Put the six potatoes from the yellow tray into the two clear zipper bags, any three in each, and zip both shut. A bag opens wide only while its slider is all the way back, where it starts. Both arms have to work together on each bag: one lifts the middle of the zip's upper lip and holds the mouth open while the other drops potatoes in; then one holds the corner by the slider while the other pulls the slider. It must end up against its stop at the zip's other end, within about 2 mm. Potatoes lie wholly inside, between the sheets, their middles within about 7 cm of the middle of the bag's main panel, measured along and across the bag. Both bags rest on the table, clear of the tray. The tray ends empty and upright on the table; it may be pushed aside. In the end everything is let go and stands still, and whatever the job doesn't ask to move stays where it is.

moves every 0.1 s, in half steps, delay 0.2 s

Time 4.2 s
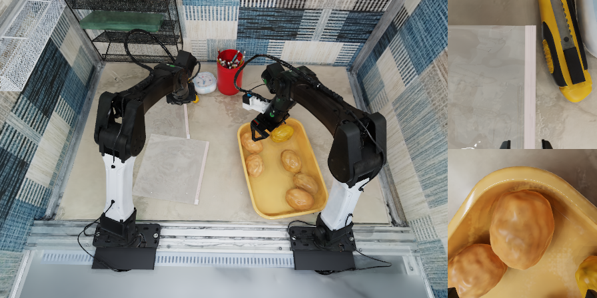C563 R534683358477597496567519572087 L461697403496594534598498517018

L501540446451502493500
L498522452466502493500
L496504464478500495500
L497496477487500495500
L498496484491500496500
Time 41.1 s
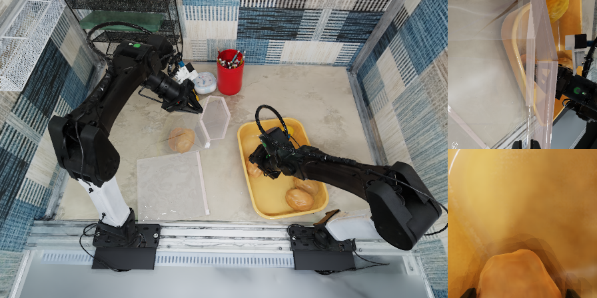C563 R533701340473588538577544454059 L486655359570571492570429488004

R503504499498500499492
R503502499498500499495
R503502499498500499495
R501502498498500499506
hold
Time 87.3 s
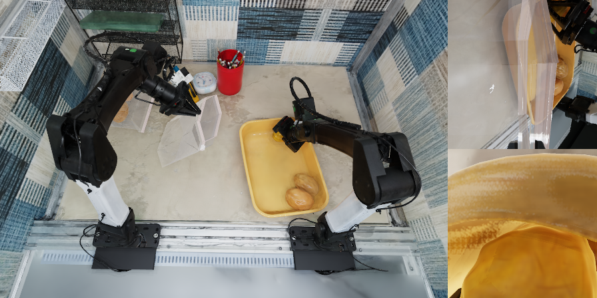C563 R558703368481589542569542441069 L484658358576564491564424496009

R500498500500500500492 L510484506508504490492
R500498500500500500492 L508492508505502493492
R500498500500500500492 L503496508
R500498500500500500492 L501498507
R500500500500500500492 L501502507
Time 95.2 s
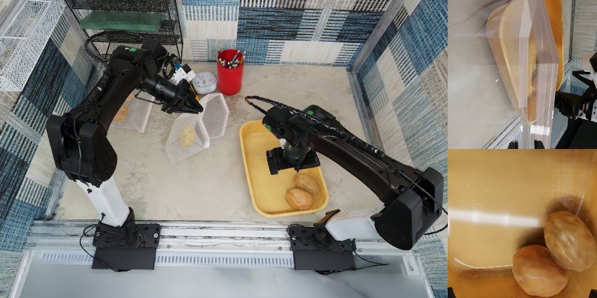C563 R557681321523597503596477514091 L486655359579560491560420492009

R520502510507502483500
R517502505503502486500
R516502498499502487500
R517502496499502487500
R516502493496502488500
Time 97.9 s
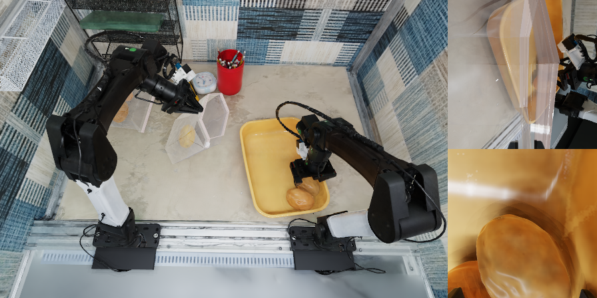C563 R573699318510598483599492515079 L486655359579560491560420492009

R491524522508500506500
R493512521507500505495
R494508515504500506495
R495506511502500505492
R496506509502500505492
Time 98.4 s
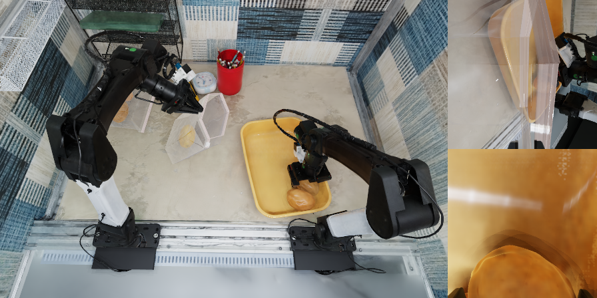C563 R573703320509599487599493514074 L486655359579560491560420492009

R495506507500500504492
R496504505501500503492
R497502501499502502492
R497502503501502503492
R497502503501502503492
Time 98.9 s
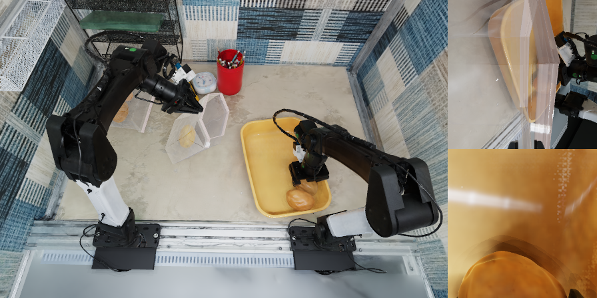C563 R573704321509599488599493515063 L486655359579560491560420492009

R497502503501500503495
R497502503502500501495
R497502501502500501506
hold
hold
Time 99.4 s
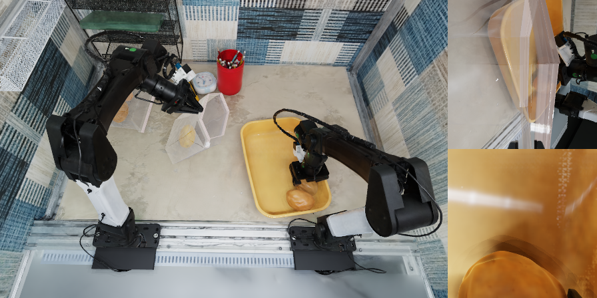C563 R573704321508599488599494515062 L486655359579560491560420492008

hold
R496460505
R494422510
R484372517500506504500
R479338513499510508500
R449344507490528524500
R421364498482544538500
R398384497475556550500
R383396501472562558500
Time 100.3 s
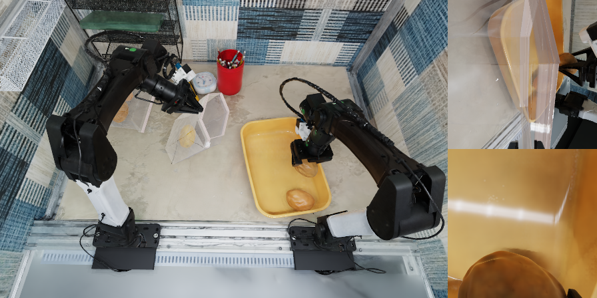C563 R564678332494600495600506505062 L486655359579560491560420492008

R372394510472564562500
R368390517475566565500
R360394524477564562500
R353400532480560559500
R342418543485550548500
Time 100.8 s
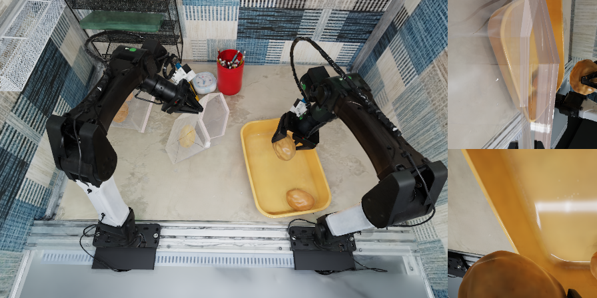C563 R541660337455589495585541467062 L486655359579560491560420492008

R335430553488542540500
R332448561491534531500
R333458563495528524500
R365484555499522517500
R397504546504520512500
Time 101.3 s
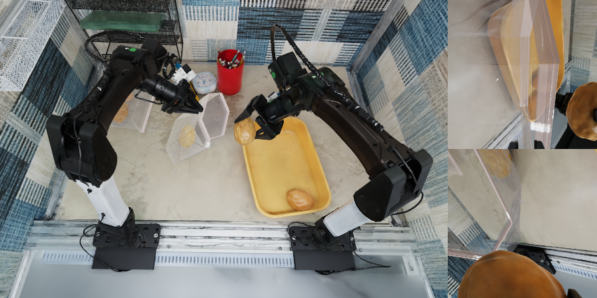C563 R510652344436577498565553446062 L486655359579560491559420492008

R437526537506516507500
R455538531507514505500
R470530525506510502500
R481512520506506500500
R485494515508504501514
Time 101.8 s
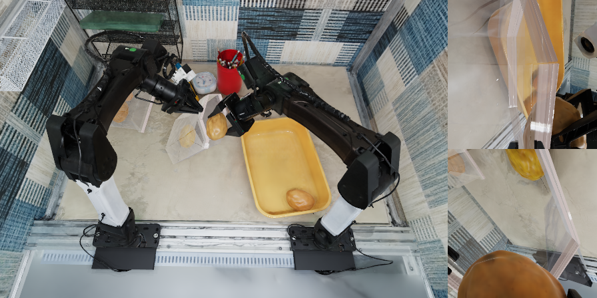C563 R496659349433574501559555441062 L486655359579560491560420491008

R487488510508502501514
R488486508508502501509
R491488507508502501500
R493490506506502500500
R497490507
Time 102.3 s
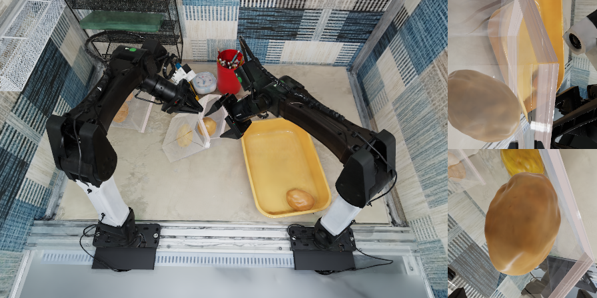C563 R495659350432574503558556441075 L486655359579560491560420491008

R500492504
R501492503
R499494502
R500494500
R500496500
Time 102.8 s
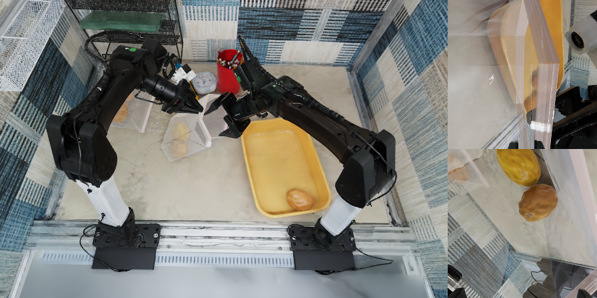C563 R494659351433574505558557441075 L486655359579560491559420492008

hold
hold
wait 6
R535466488501494498508
R572434478503492499508
R610436459508476497505
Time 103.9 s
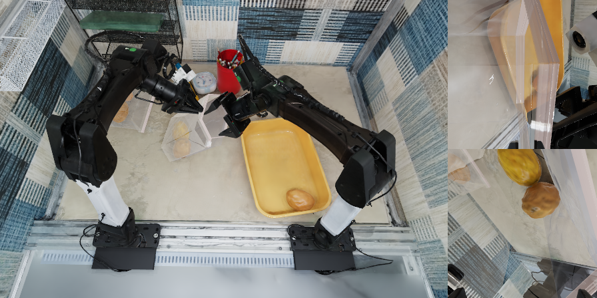C563 R495659350433574504558556441079 L486655359579560491559420492008

R641454441511466494500
R651488422512450486500
R650520410509440482500
R643552401509428478500
R640564396510420476500
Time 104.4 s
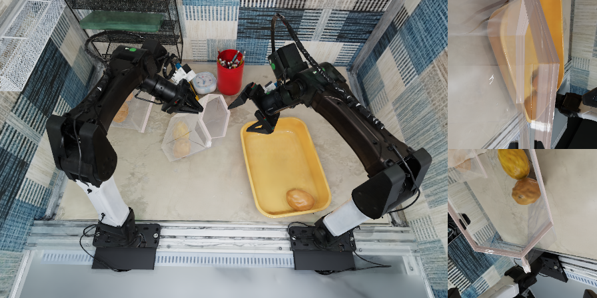C563 R518647346435576503568560459084 L486655359579560491559420492008

R628568395518414477500
R618566397525410480500
R611568403532408481500
R608568411534410480500
R605570418531410476500
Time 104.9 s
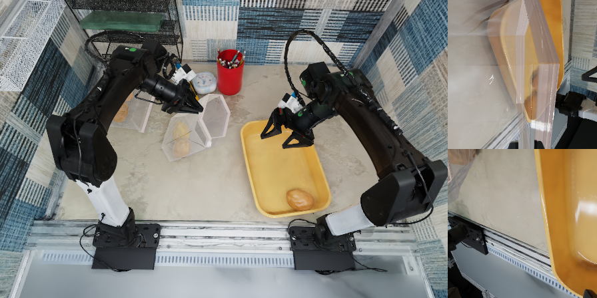C563 R541659332448585488585552503084 L486655359579560491559420492008

R606572421527412472500
R606572422516410467500
R608574421506412464500
R594580430501426470500
R579588440501440477500
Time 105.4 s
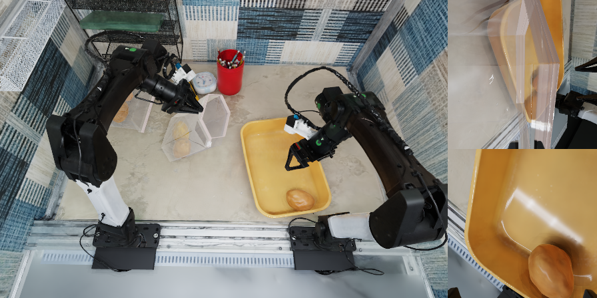C563 R557670321467593486579535550084 L486655359579560491559420492008

R552562459500460485500
R530534475499474491500
R517514485498486495500
R511510479494494498500
R511508474492496499500
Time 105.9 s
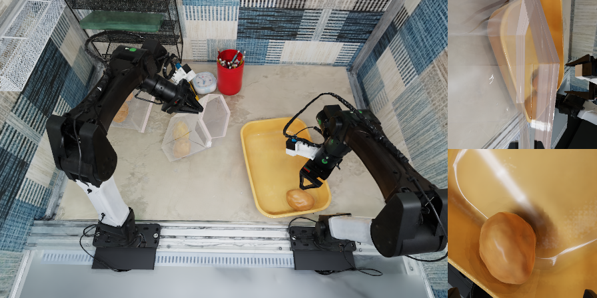C563 R568681316483597483564523573084 L486655359579560491559420492008

R510508472490498498500
R509506473490500498500
R505504478490500498500
R502500484492500499500
R500498489
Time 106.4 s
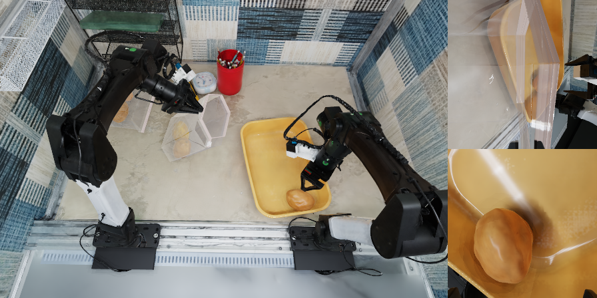C563 R569683314484597482563524574084 L486655359579560491559420492008

R500500494
hold
hold
hold
hold
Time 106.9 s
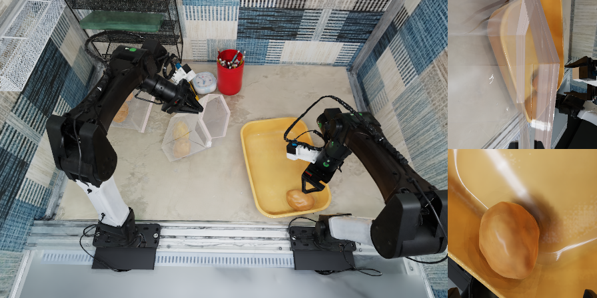C563 R569682312485597480563525574084 L486655359579560491559420492008

R489522489491516505505
R479542478485532509505
R472562478487530510500
R468568489496522509500
R467570501503514508500
R467570506508510506500
R469562511510506506500
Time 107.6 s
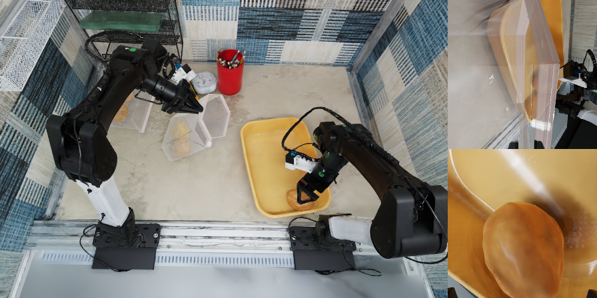C563 R568692305481594471570533563088 L486655359579560491559420492008

R472554515510506506500
R476534521510506506500
R480518522508504506500
R483506521507504505495
R485504515504502506495
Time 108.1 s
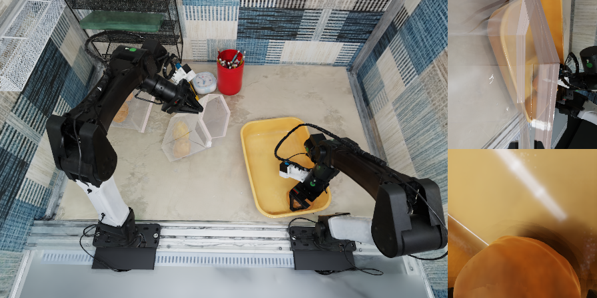C563 R565702303480594474572532562088 L486655359579560491559420492008

R486502514504502506492
R487502512504502506492
R487500510503502503492
R491500505501502503492
R496500505501500503492
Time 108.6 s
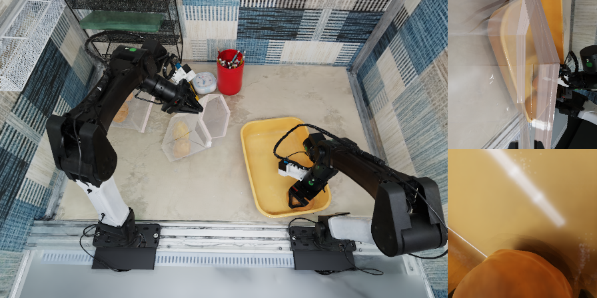C563 R564703305478594476572533562075 L486655359579560491559420492008

R498498504502500501492
R501498503500500500492
R501498503500500500492
R501498503500500500492
R501498503500500500492
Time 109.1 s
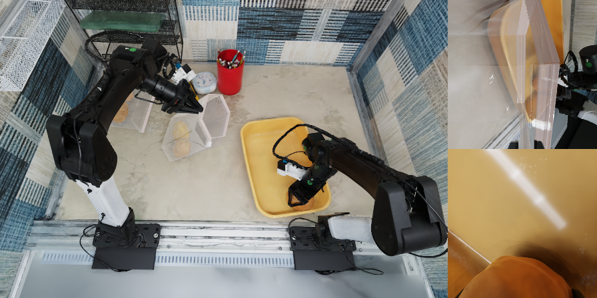C563 R563703305477594475572533562065 L486655359579560491559420492008

R501498503500500500495
R501498503500500500506
hold
hold
hold
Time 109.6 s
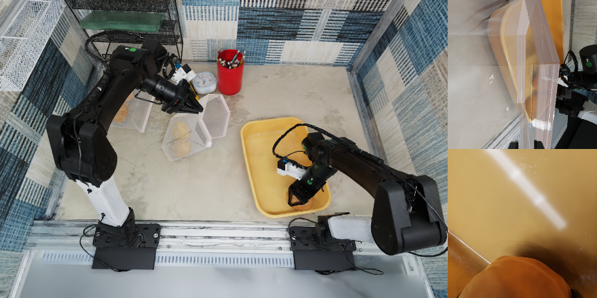C563 R563703305477594476571533562065 L486655359579560491559420492008

hold
R508464506
R517426516
R512384522499506502500
R505360515497510503500
R473372517487532510500
R445392523480554518500
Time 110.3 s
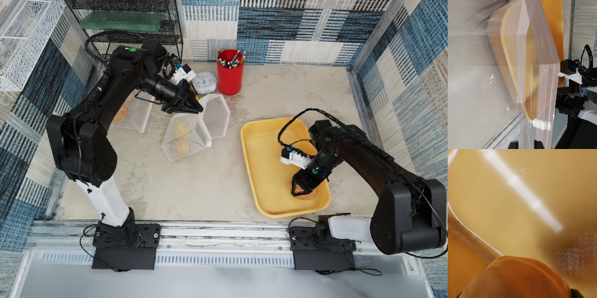C563 R564688314475595481573531561065 L486655359579560491559420492008

R424412533474574526500
R412422546471584529500
R403420557474586531500
R399418567476588531500
R398418575480592533500
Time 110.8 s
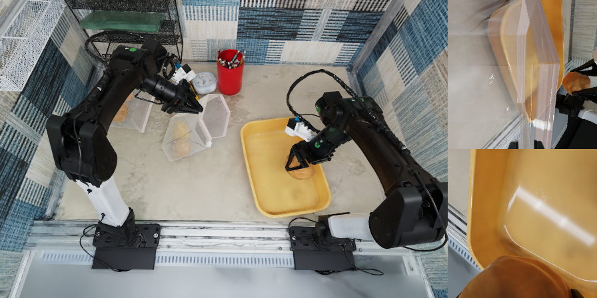C563 R552669324457589488585545528065 L486655359579560491559420492008

R397418583482594534500
R386422593483590532500
R376422602487584531500
R361436607490570528500
R355452609495560524500
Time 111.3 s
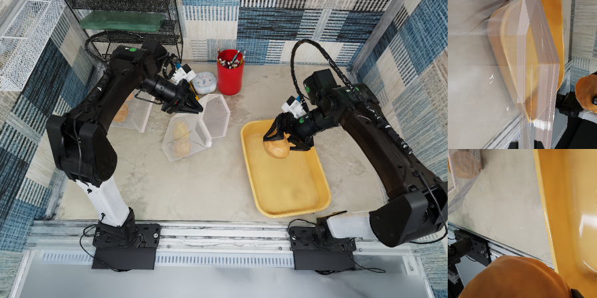C563 R532654337441580504578559480065 L486655359579560491559420492008

R354470608498550516500
R355476609503544514500
R384496593506536511500
R411514574509528510500
R443530554510522506500
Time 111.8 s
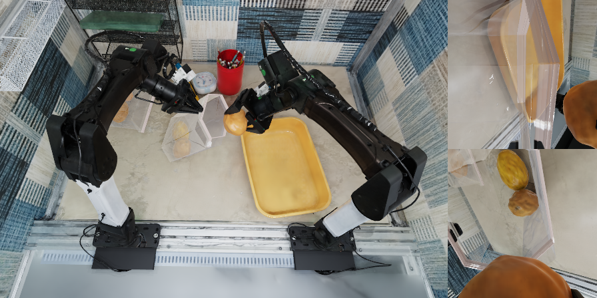C563 R504651352437576512567562459065 L486655359579560491559420492008

R454538544512516507500
R467528534513512505500
R478516528511508505500
R483500525513506505514
R486494523513506505513
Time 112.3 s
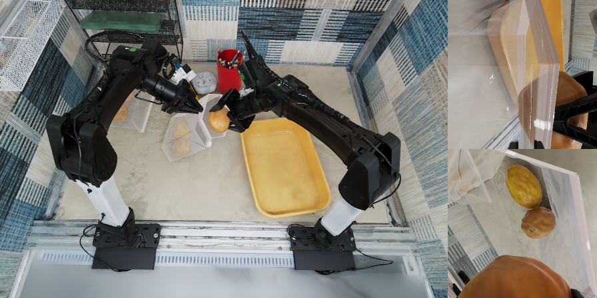C563 R498659356437576516563562454065 L486655359579560491559420492008

R490496520511506505508
R491498518509506504500
R492498514507504503500
R494496510507502503500
R495496507
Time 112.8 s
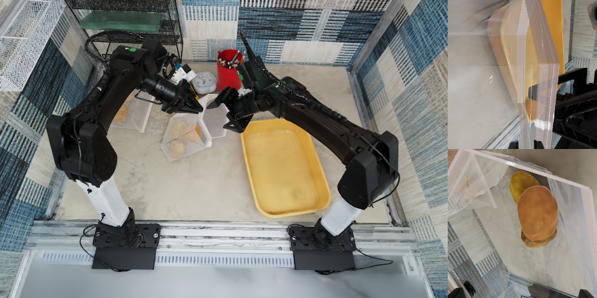C563 R497659358436574520561565455077 L486655359579560491560420492008

hold
hold
R499496497
hold
hold
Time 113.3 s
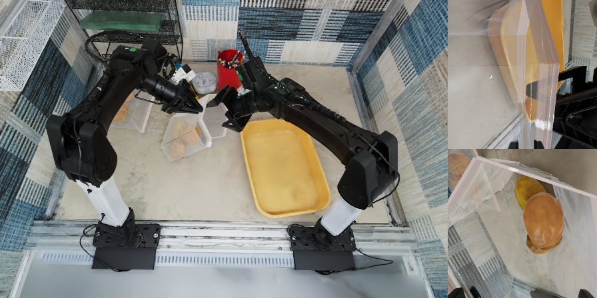C563 R496659359436574522561566456077 L486655359579560491560420492008

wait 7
R532464485500498500495
R565430468503496499495
R563436420510484498492
R551456382515472495492
R522504358516464492492 L510510498
R494538352514460486492 L519518497
R475556392509472489492 L526528495
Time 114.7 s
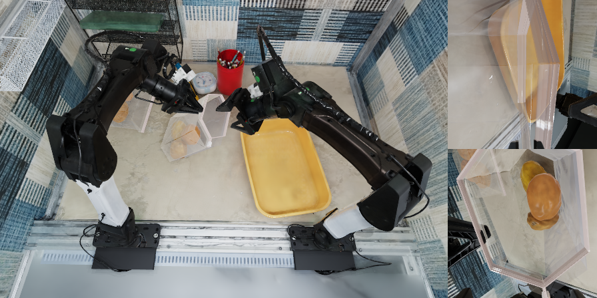C563 R503648343433571522563570468064 L486655359579560491560420492008

R464552435509486493492 L531530493
R475530483508498497492 L529528493
R486512507507504499492 L528526494
R496498520506506500492 L517514496
R501500518504506500492 L508502497
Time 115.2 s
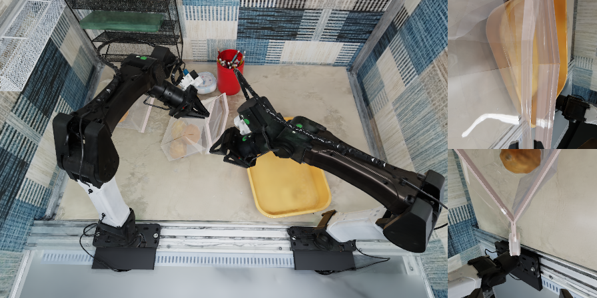C563 R498656325433573512571568481049 L492662358580560489559420491008

R501502513501506498492 L501494498
R504504512501504498492 L498494495
R502504510501504498492 L497494492
R503504508501502498493 L497494492
R500504504 L499494493
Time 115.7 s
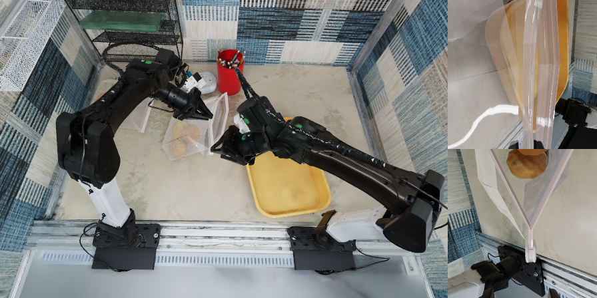C563 R498656326433573515570569481034 L493663359580560490559420492008

R501504503 L500498496
hold
hold
hold
hold
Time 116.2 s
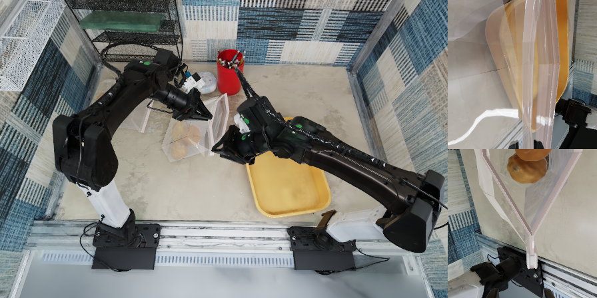C563 R498656326433573515570568481030 L493662358579560491560420492008

hold
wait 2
R491516507
R484532513
R478538512
R479538509
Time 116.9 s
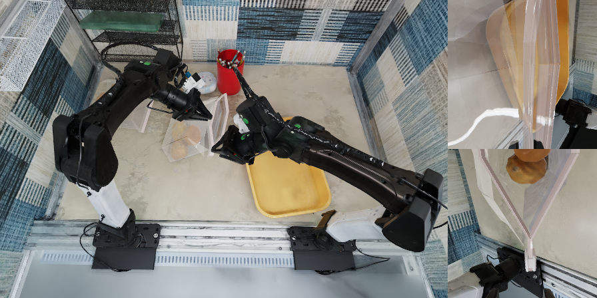C563 R497657327433573515571568481030 L493662358579560491560420492008

R478526506
R475520507
R481514503
R488510497
R494504493498500499470
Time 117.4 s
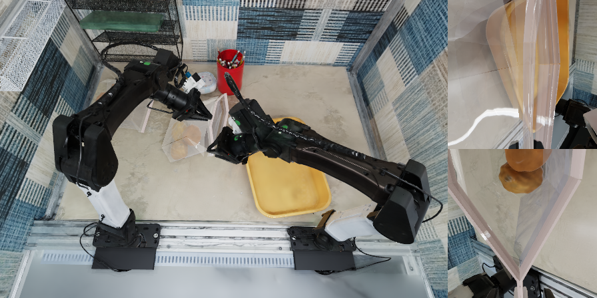C563 R493664330434573516571568480030 L493662358579560491560420492008

R495502491498500499470
R495502491498500499489
R497504492497500501494
R499504493497502501494
R499504493496502500494
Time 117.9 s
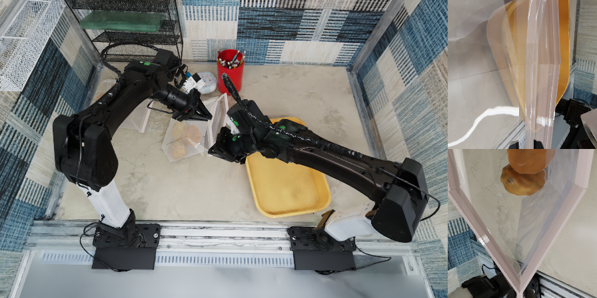C563 R493664330434573516571568482007 L493663357579560491560420492008

R500504494
R502506494 L502496501
R504506495 L501496503
R504506495 L502496501
R503506497 L502496501
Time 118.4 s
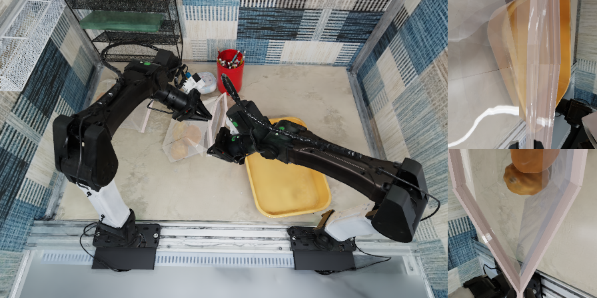C563 R492663330433573517570569482007 L493663357579561491560421491008

R503504497 L502496501
R503504497 L502496501
R503504497 L502496501
R503504497 L502496501
R503504497 L502496501
R503504497 L502496501
R503504497 L502496501
R503504497 L502496501
R497498492 L508502501
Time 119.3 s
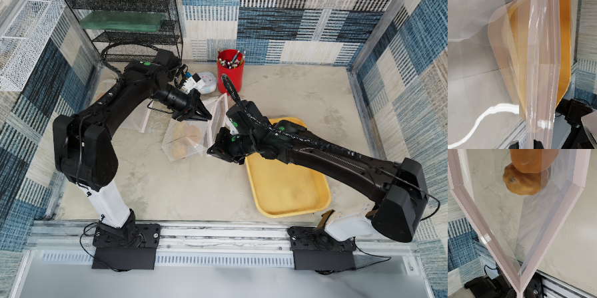C563 R492663330433573517570569481007 L493663357579561491560421491008

R488492487 L513508499
R488492487 L520514498
R489492489 L524520499
R495492513 L521516502
R498490536 L518512503
R499488556503496503494 L514510503
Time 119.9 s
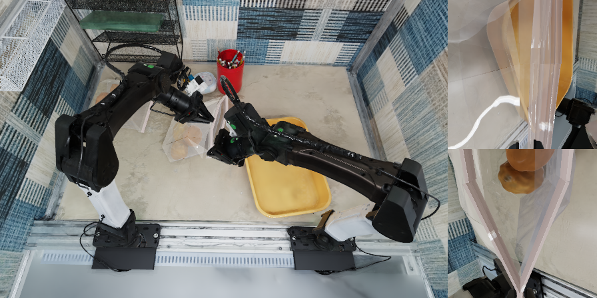C563 R492664328435575517571567478007 L495665356579561490560421491008

R500488569502494505494 L514510502
R496490557504494506494 L512512496
R492490536506494507494 L514512493
R490490524507496505494 L512512486
R489490521507496505494 L512510486
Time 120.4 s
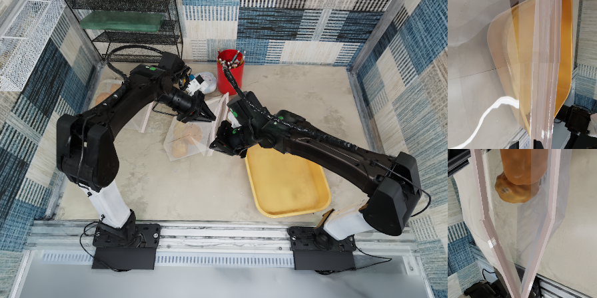C563 R494664334436575514572566478007 L496666359579561493560421493007

R489488521507496505494 L511510485
R487488521508496506494 L511508485
R487488521508498506494 L509508484
R491490518507498505494 L509506482498506499493
R491490516507498505494 L509504484498506499493
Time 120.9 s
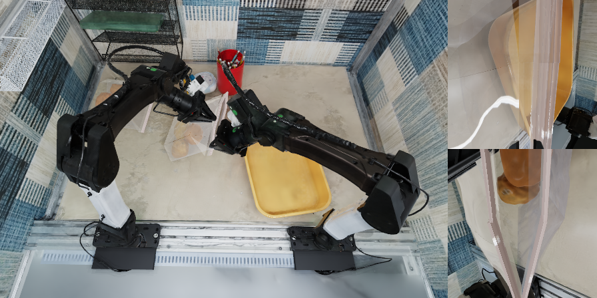C563 R494664335436576514573565478007 L496666359579561494561421493007

R491488511507498505494 L506502485498506499493
R493488506507498505494 L505500487
R491490501507498505494 L502498490
R494490500505498504494 L501498492
R496494498 L499498493
